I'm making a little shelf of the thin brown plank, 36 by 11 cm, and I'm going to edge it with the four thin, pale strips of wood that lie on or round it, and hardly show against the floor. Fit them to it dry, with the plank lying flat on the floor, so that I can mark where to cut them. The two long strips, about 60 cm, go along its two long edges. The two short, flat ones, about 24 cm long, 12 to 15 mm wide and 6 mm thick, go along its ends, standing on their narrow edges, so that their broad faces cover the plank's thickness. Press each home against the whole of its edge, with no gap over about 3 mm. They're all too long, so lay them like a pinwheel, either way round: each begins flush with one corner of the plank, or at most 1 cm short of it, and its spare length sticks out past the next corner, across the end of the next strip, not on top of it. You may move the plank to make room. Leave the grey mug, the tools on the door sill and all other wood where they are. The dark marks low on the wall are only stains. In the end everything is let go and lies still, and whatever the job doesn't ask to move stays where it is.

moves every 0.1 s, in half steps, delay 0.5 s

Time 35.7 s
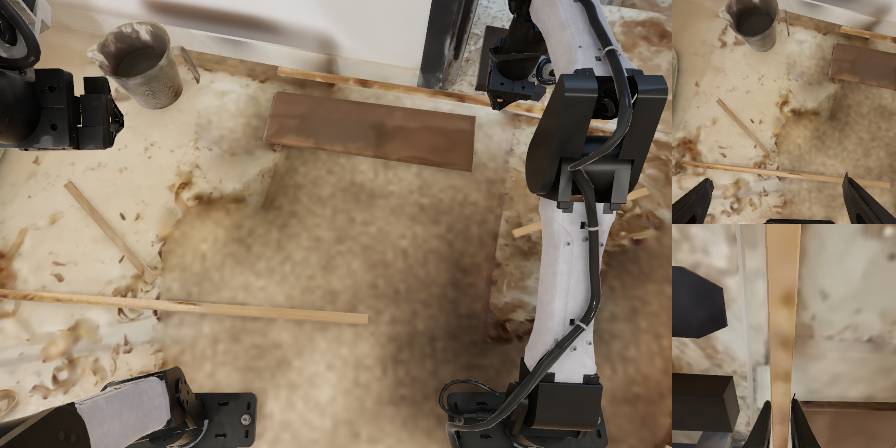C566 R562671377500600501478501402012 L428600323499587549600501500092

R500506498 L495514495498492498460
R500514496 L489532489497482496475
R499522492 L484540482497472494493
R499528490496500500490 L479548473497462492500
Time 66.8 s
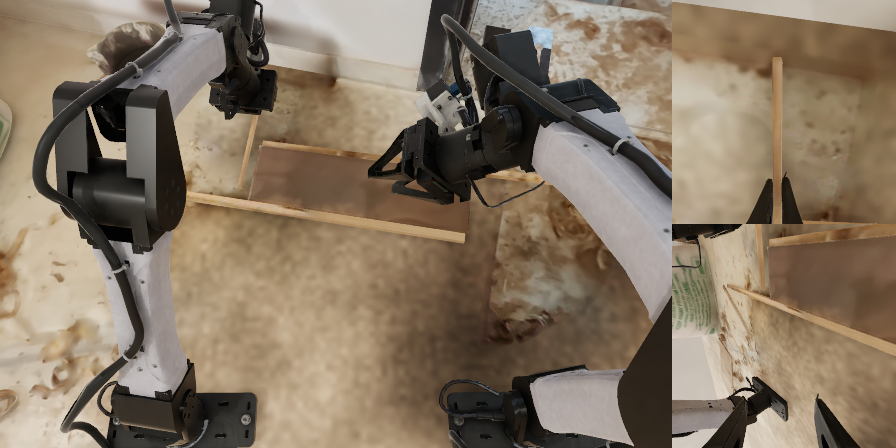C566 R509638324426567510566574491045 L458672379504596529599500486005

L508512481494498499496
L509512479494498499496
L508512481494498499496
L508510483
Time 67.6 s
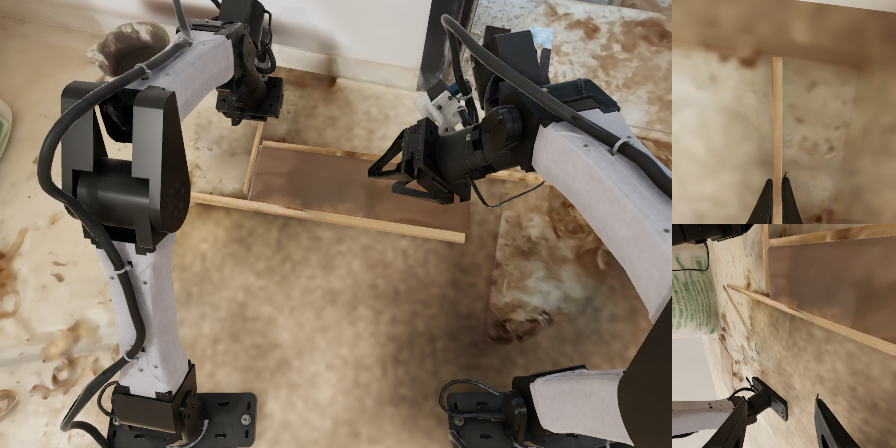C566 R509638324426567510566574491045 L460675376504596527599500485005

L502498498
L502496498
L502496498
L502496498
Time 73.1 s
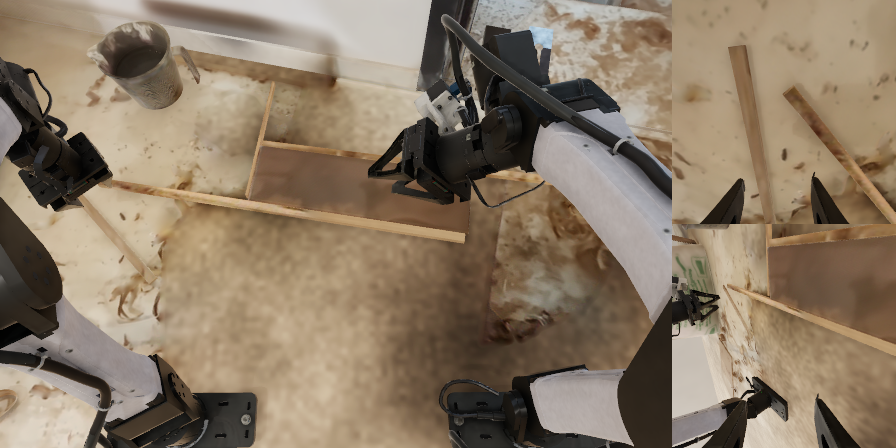C566 R509638324426567510566574491045 L397663334494599511576497565046

L481534492493490495500
L485532492493490495500
L489532493493492495500
L491532495493494495500
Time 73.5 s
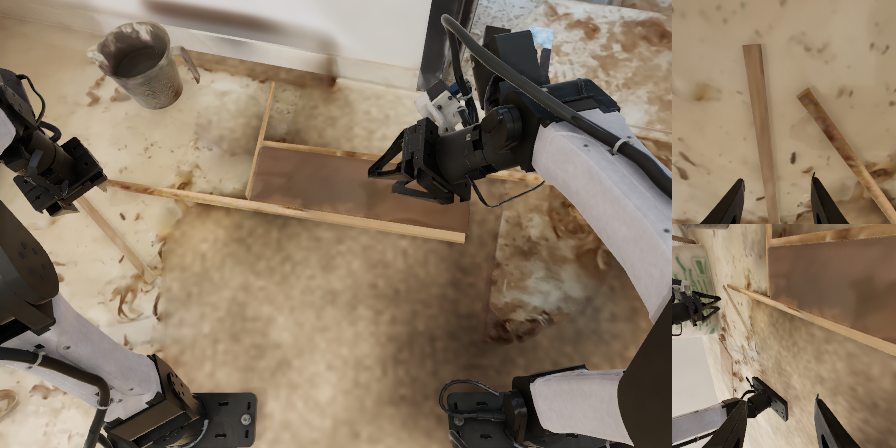C566 R509638324426567510566574491045 L396664332494599510574498567046

L492530497493494495500
L493530495493494495500
L492528497493494495500
L492528497493496495500
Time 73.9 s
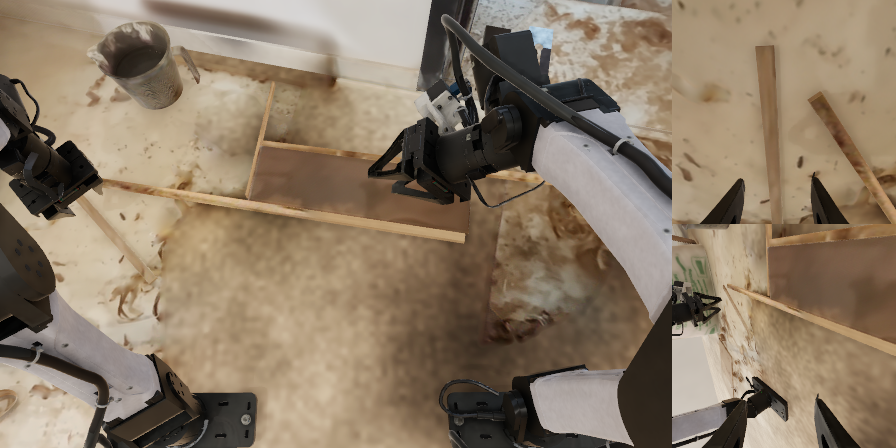C566 R509638324426567510566574491045 L394665332494599509573498569046

L494522499496496498500
L496508502
hold
hold
hold
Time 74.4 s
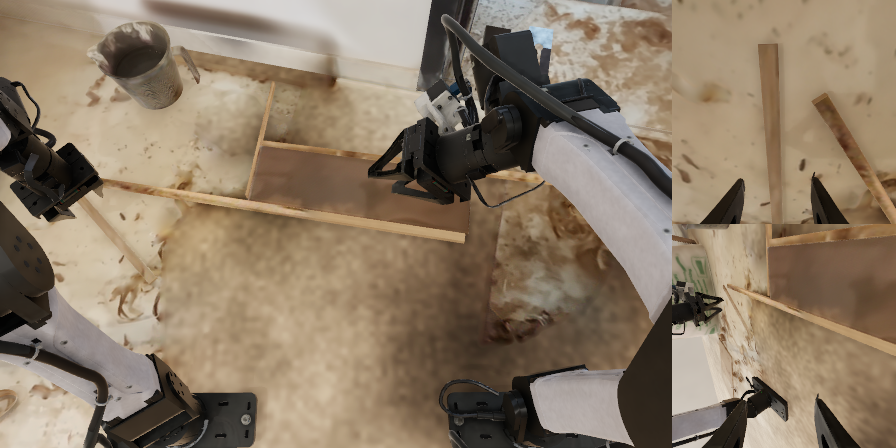C566 R509638324426567510566574491045 L394668331496600507572498570046

L500510498498500498500
L500518498496500498500
L500526496495500495500
L502528496495500495500
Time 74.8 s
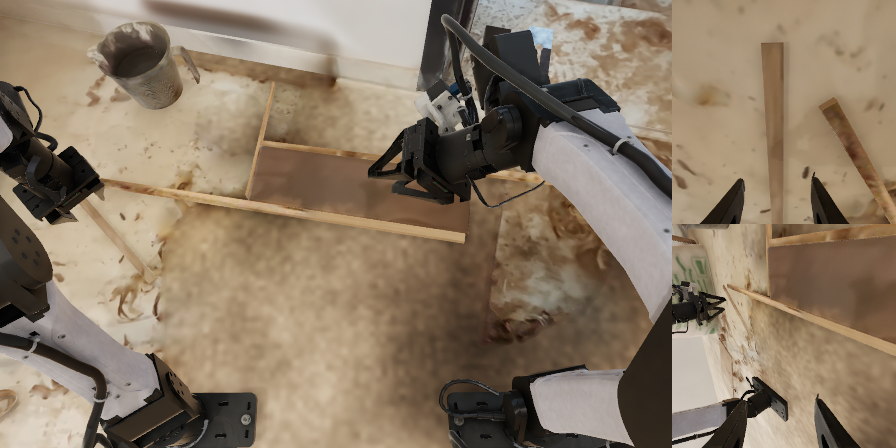C566 R509638324426567510566574491045 L393669331496600506571498570046

L500524496494500497500
L502520498
L502516498496502498500
L502518496
L502520496494502497500
L502516496
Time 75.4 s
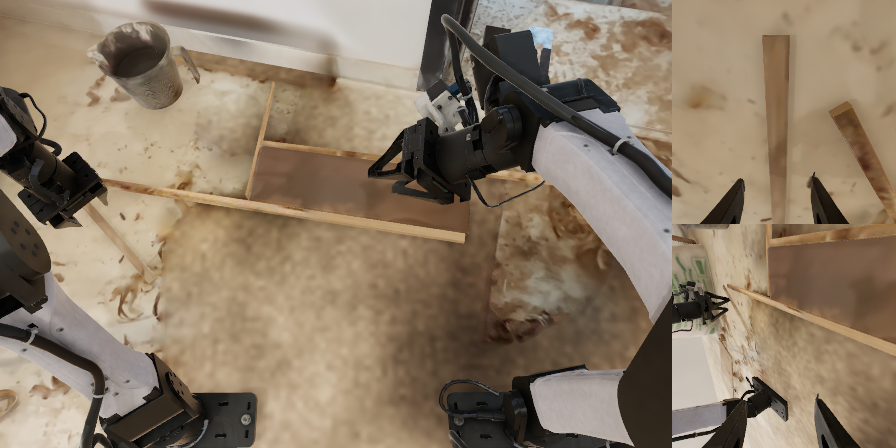C566 R509638324426567510566574491045 L393673330498600502571500571046

L502512496
L502504498
hold
hold
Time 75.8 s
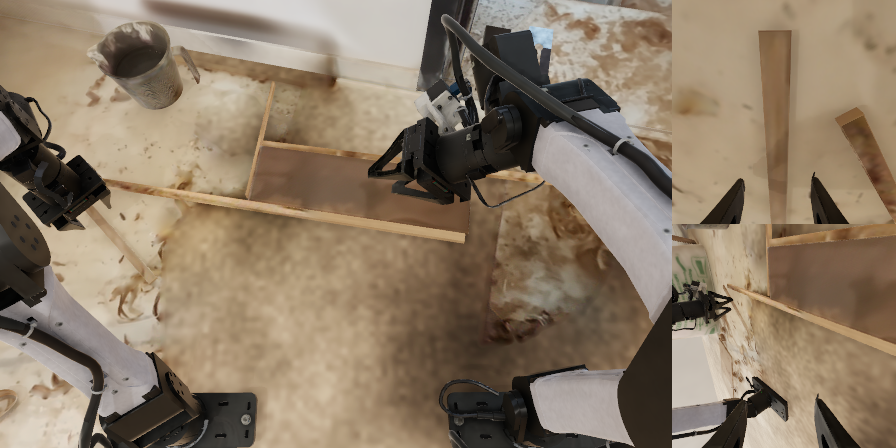C566 R509638324426567510566574491045 L393676330499600501571500571046

hold
hold
hold
R498500500500500498488 L502502498500500498460
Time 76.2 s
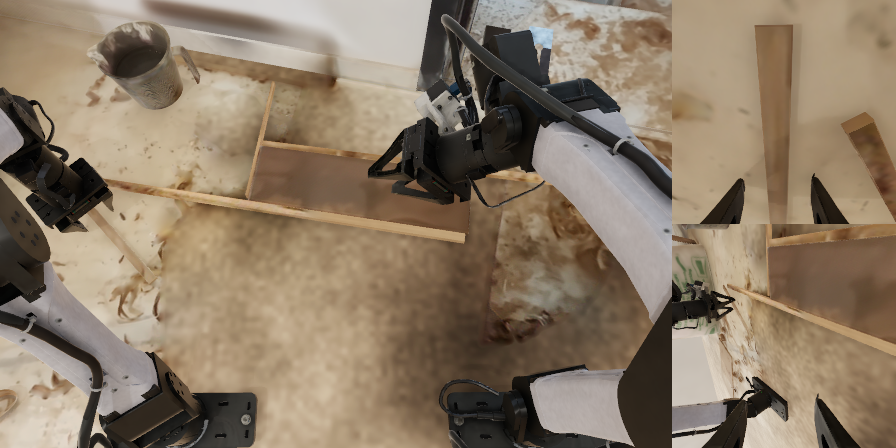C566 R509638324426567510566574491045 L394677330500600500571500571046

R498500500500500498488 L502500498500500498460
R494502499500500498494 L502500498500500500477
R490502497 L500500498500500500486
R488502497498498496500 L500500498500500500486
R485502494 L500500498500500500486
R482502496501498494500 L502488500502502500490
R483504494 L502476502504502500490
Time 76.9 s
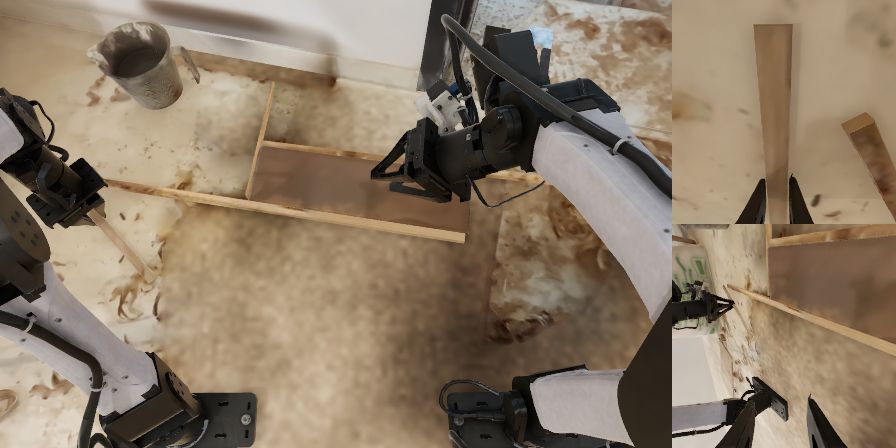C566 R509638324426567510566574490034 L394677330500600500571500571015

R482504496501498494500 L516452504508508497490
R484502498 L527428509513512493490
R484502498 L551416514518520488490
R486502500502498496500 L565416526522524485490
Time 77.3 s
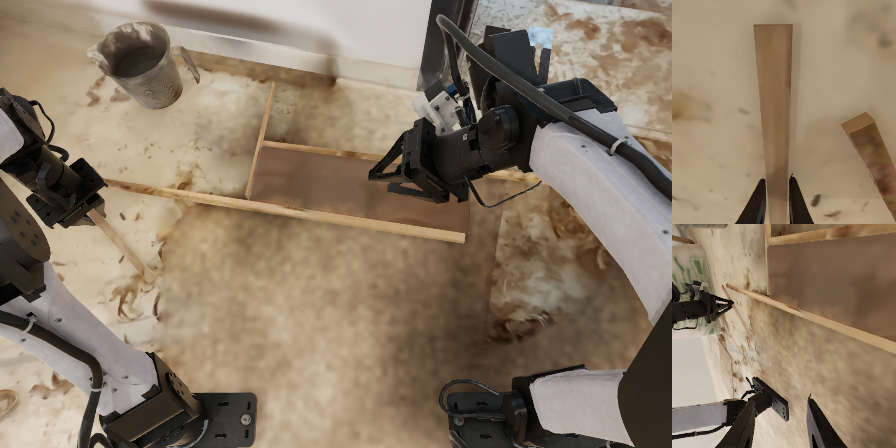C566 R508638324427568509567573490034 L394677330500600500571500571015

R486502498 L572428525522526483490
R486500498502498496500 L584446524520526480490
R486500500 L592454521519526478490
R486500500502498496500 L603460514517528476490
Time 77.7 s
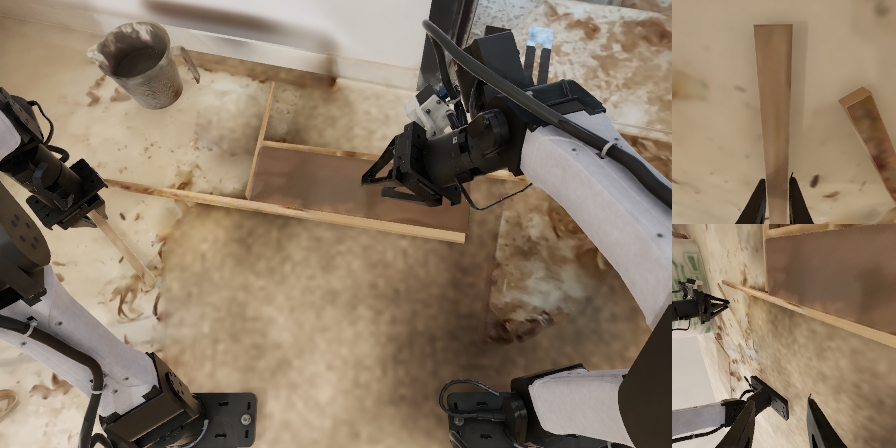C566 R506638323428569508569572490034 L398671328506600500573496568015

R490500503 L580470506512522481490
R488500501 L581476500510520481490
R488502501502498496500 L589476499511522479490
R486502500502496496500 L605474498511526475490
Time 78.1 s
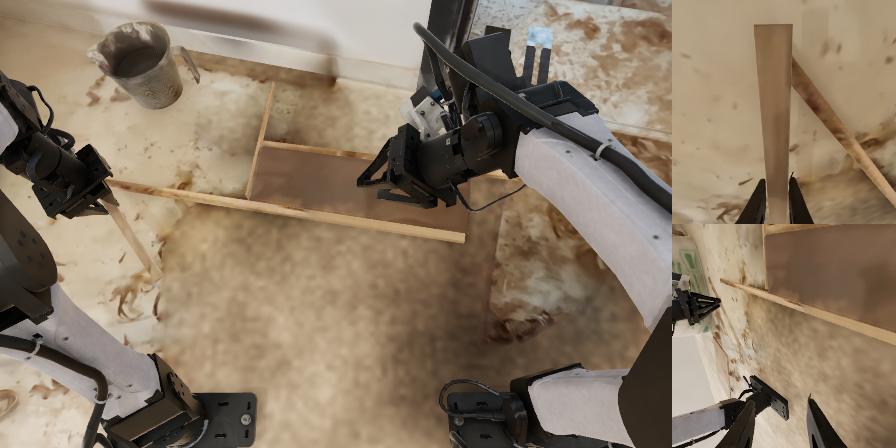C566 R504639322429570507569571490034 L407665331514599506579485559015

R490500501 L581474498510520481490
R488502501 L581474496511520479490
R488506499 L589474495511522477490
R486506498500498496500 L605474494511526475490
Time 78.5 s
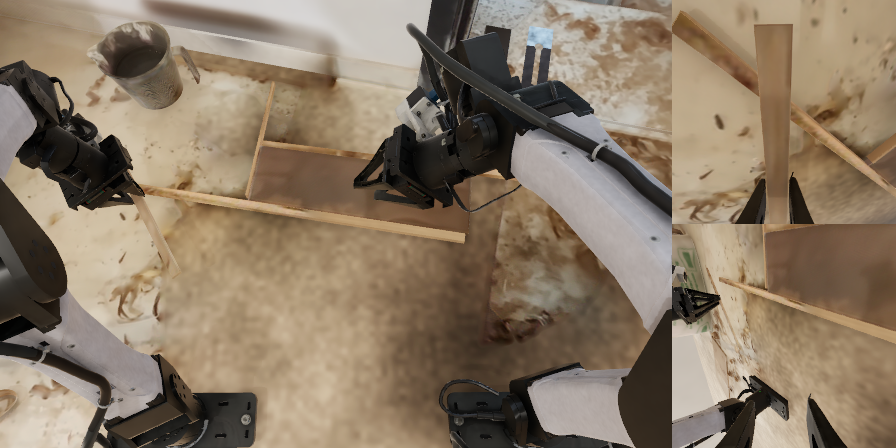C566 R503638322430571507570571490034 L420663333526596508583474549015

R488506501 L583476494511520479490
R488506501 L581474494511520479490
R488504501502498496500 L587472494511520477490
R486504500 L603470496511526473490
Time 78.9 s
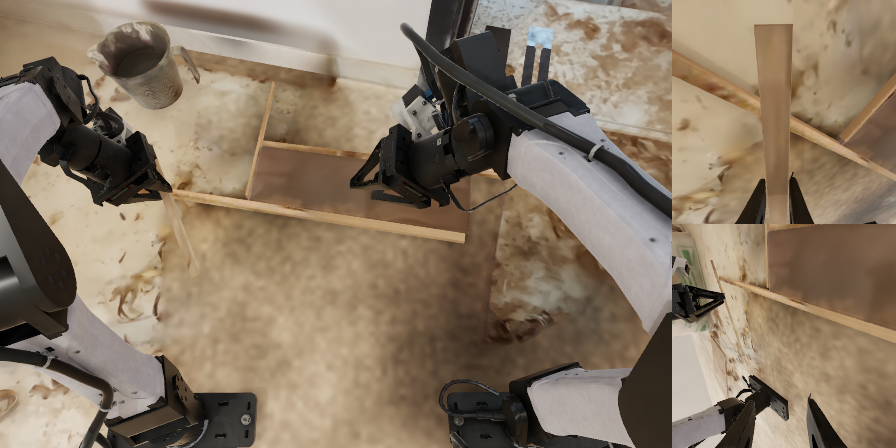C566 R502638321430571507571570491034 L432661334536593508585464539015

R488504501 L581474496511520479490
R488504503 L581474496511520477490
R488504503502498496500 L587474496511520475490
R486504500 L601474494511524473490
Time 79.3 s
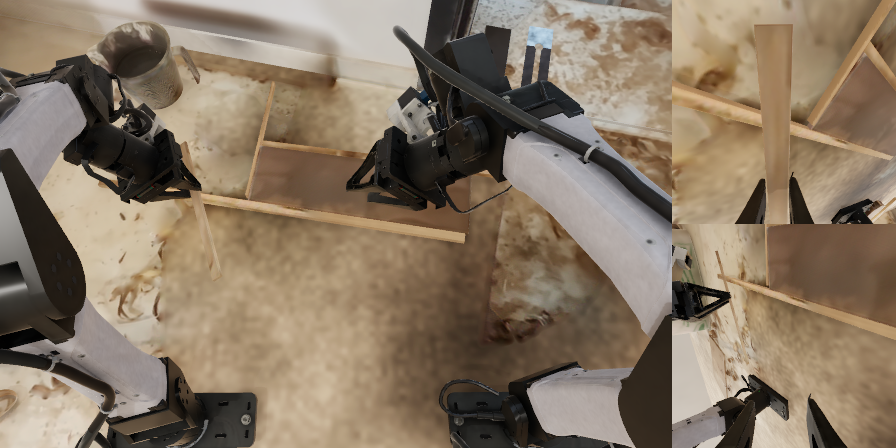C566 R501638321431572506571570491034 L444660334545589506584455530015

R490504501 L580478491509520477490
R490506501500498496500 L580480489507520477490
R488506501 L586480492507520475490
R486506500 L602480492507524473490
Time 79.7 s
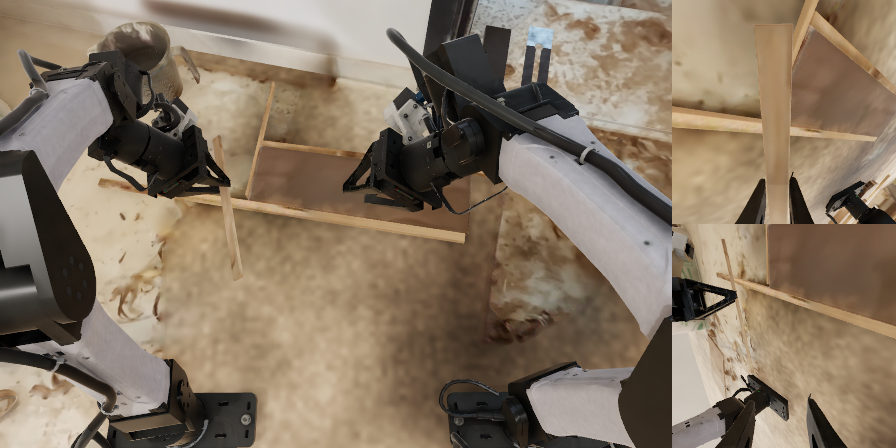C566 R500638320431572506572569492034 L454658335553585505582447521015

R488508501500498496500 L578484491505518476490
R484512502 L578484491503518478490
R479518504 L577482493503518478490
R478520501500498496500 L581480494503518478490
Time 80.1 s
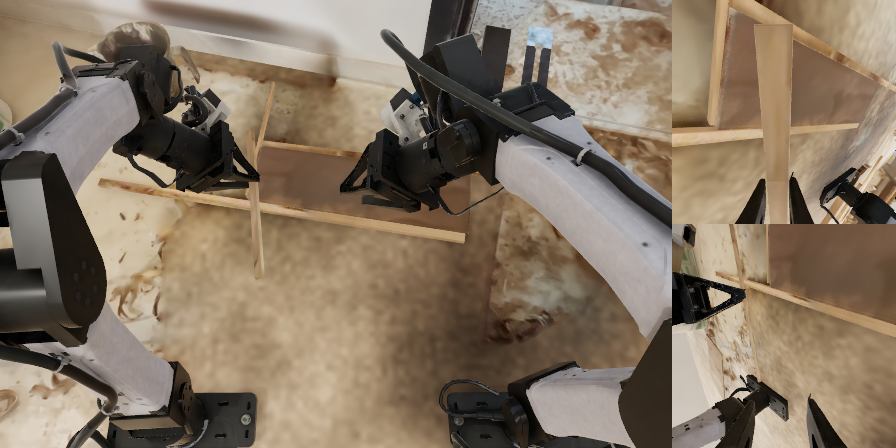C566 R499638320432573506572569493034 L468655335562578503578438508015

R474534499497500494500 L569472498502512480490
R472546501495500493500 L554468502502508484490
R474554499493500493500 L546468501501506488490
R483558494491500493500 L538472501501504490490
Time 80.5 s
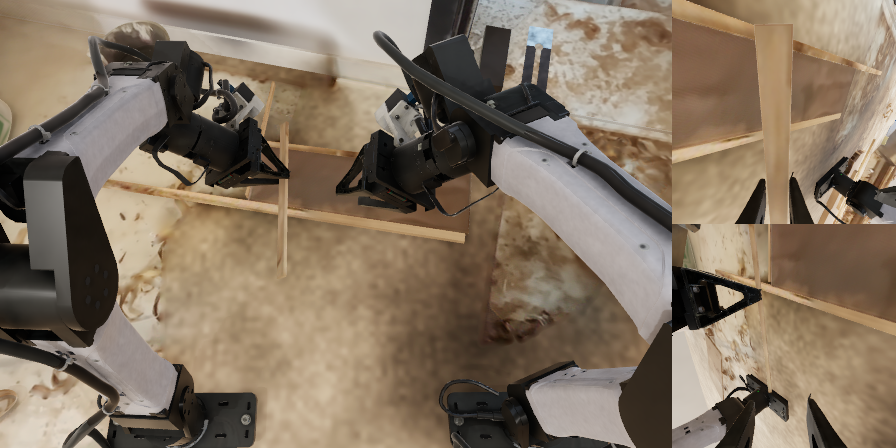C566 R497638320431573507572569495034 L478654334569573498573431499015

R485556490489500493500 L530476500499502492490
R487554488489500493500 L526478501499502494490
R487554488489500493500 L524476501501502494490
R489554489491502491500 L525478497499502494490
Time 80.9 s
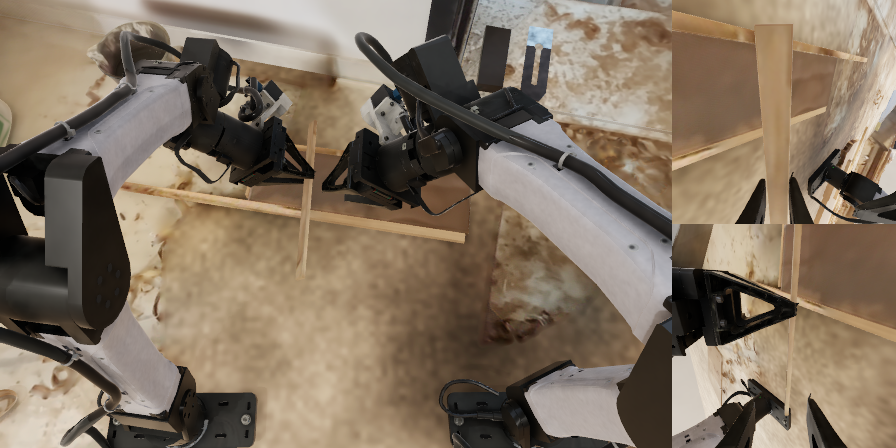C566 R492639322431572508572569497034 L485651334572569496569428495015

R491556489491502491500 L523480495499502494490
R491554489491500491500 L523478497499502494490
R495550489489500493500 L521478496501502494490
R499546488491500493500 L516480498501502494490
